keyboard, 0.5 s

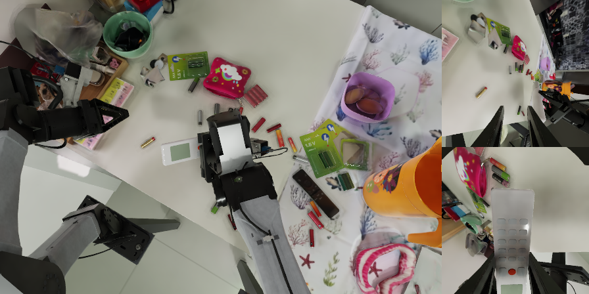R -35 623 167, -35 81 46, 7 52 -85, 48. L -223 575 223, 70 61 37, 67 -73 -8, 37. Camera 758, 0 97 26, 100 0 0

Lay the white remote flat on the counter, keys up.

R> a27 f18 s10 k18 q5 l21 x45 L> a102 f4 w28 i1 e13 j29 x1
